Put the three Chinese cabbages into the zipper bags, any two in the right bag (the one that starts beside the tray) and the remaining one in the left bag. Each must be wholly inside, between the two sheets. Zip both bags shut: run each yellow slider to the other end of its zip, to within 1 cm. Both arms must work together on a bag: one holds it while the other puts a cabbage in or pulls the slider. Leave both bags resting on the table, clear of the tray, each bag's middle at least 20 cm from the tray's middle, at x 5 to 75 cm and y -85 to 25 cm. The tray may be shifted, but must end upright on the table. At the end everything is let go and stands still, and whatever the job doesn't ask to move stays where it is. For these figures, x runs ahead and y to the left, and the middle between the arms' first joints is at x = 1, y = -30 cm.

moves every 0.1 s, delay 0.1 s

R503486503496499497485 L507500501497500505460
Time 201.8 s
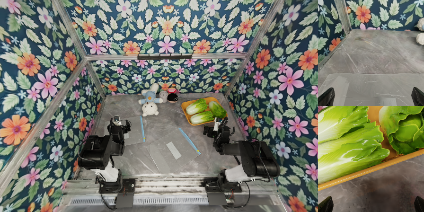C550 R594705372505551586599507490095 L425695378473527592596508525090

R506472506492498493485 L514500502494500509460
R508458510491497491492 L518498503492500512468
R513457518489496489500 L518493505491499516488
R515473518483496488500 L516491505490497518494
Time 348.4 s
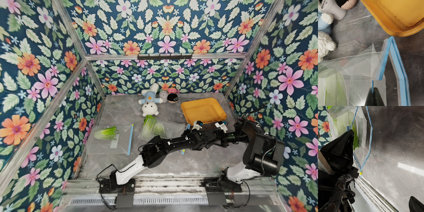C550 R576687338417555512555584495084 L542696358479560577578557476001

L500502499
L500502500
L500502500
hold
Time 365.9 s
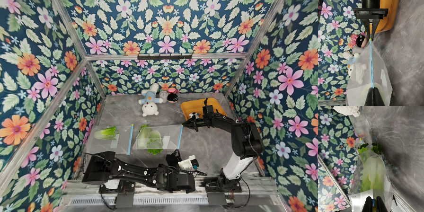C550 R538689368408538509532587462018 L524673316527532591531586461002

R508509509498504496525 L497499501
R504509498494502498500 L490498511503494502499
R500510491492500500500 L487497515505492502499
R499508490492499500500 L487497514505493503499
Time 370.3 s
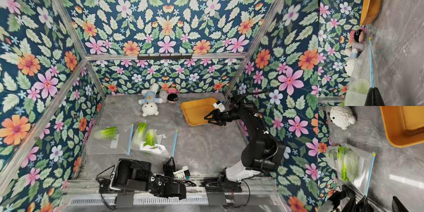C550 R572668362430568524568573492044 L518704317522516596520596479002

hold
hold
hold
hold
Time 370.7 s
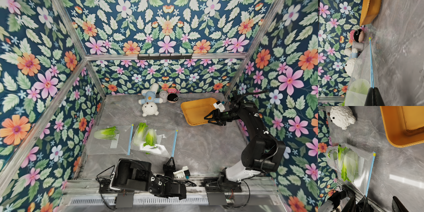C550 R572668362430568524568573492044 L518704317522517596520596479002

L501501500499501500539
L501501500499501500539
L499495501502499498526
L499487503505497496500
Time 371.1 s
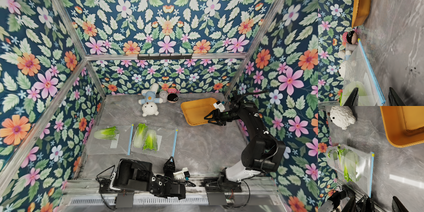C550 R572668362430568524568573492044 L519708316525523594515595472040

L499485503505496495500
L498486503505496496500
L498487503505497497500
L499489502504497497500
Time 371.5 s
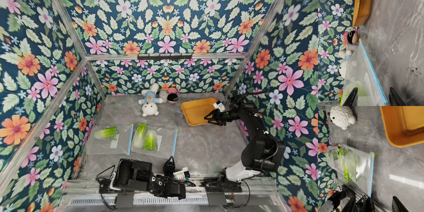C550 R572668362430568524568573492044 L519707316524520595517595475040

L499491501503498497500
L507490497
L515488493
L521486491
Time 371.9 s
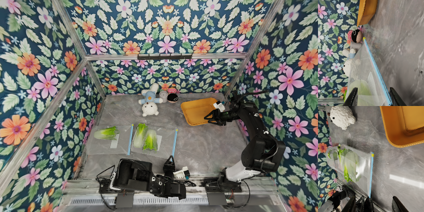C550 R572668362430568524568573492044 L520705317522518596519596478040

L520486490
L509478494496501498500
L500471497491501496500
L492461501487501493500
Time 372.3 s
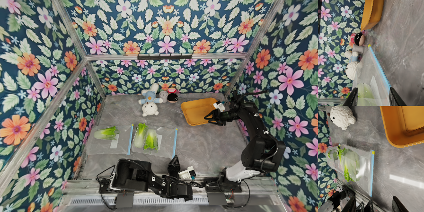C550 R572668362430568524568573492044 L524697315522518596523595477040

L491457503484502490500
L488461506483502492500
L487466506482503494500
L489467504481503494500
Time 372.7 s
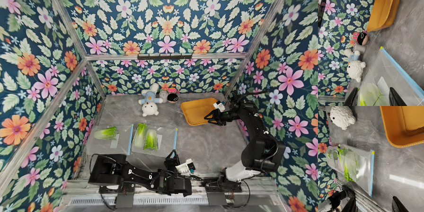C550 R572668362430568524568573492044 L520677318525527593539585465040

L489467503481504494500
L494482500485504497500
L497498497489504501500
L502511494492504504500
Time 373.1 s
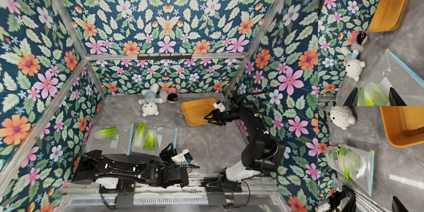C550 R572668362430568524568573492044 L517668320527534590544579457040

L504513494493504504500
L505510495494503502500
L506508495495503501500
L505506496496502501500
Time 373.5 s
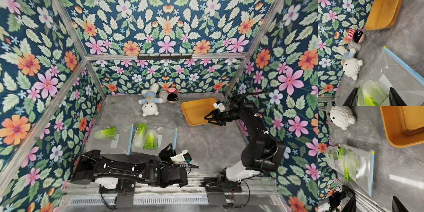C550 R572668362430568524568573492044 L517670319528538588542578454040

L504504497
L502502498
L501500499
hold
